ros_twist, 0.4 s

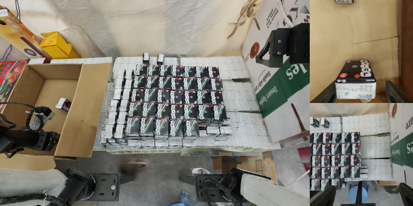R 275 -278 392, 46 -1 -89, -2 -100 0, 94. L 165 422 65, 24 -7 -97, -20 -98 2, 71. Camera 44 3 642, 43 1 -90, 1 -100 -1

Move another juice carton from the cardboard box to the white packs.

right_twist: {linear: {x: 0.000, y: 0.000, z: 0.000}, angular: {x: 0.00, y: 0.00, z: 0.00}}
right_gripper: {position: 0.094}
left_twist: {linear: {x: -0.001, y: 0.000, z: -0.005}, angular: {x: 0.00, y: 0.00, z: 0.00}}
left_gripper: {position: 0.072}
